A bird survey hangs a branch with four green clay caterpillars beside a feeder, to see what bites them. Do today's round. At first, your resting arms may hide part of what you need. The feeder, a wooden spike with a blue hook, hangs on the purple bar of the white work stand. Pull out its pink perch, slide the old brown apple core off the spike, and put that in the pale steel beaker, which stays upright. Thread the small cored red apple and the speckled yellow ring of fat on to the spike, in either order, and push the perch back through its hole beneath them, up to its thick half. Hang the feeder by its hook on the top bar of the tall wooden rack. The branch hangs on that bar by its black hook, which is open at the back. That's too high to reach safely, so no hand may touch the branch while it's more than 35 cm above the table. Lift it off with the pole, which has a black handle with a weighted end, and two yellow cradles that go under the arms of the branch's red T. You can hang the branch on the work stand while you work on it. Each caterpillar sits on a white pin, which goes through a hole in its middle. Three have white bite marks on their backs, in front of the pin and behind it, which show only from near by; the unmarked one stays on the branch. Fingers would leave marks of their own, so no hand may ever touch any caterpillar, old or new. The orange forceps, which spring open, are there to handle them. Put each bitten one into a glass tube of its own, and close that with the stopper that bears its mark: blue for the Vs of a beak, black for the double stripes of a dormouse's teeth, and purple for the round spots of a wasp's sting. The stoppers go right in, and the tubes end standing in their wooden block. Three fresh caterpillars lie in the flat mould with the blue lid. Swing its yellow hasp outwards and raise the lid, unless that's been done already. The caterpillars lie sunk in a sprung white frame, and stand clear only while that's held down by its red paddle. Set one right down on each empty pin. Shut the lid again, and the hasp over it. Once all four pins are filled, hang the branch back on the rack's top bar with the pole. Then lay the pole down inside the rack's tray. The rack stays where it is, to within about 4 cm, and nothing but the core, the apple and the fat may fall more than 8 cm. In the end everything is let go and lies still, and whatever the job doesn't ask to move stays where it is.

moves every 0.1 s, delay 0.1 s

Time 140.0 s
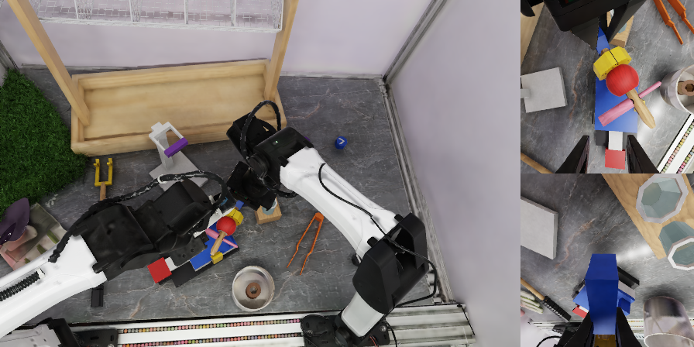C563 R511685323472596495588523458017 L491671304531589535556513418032

L508506493509466501500
L504507499507471502500
L502505501507475502500
L502499503508478500500
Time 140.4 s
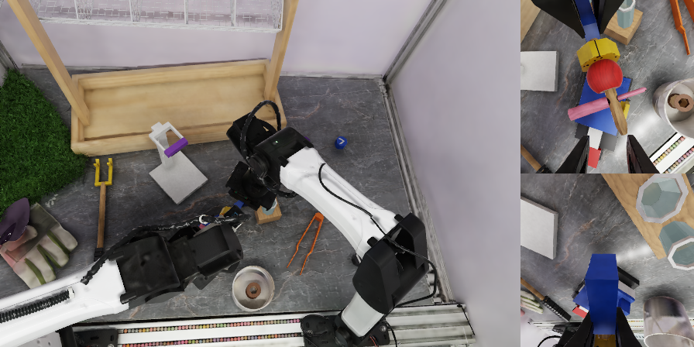C563 R511685323472596495588523458017 L495675297518588543574516435032

L503497502508481500500
L504498500507484500500
L502498503507486501500
L501498504507487501500
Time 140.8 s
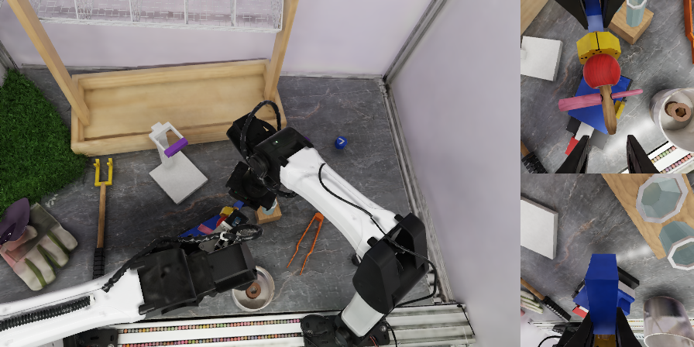C563 R511685323472596495588523458017 L497676294513587547581517444032

L501498504507489501500
L502498503507490501500
L502498503507490502500
L502497505507491502500
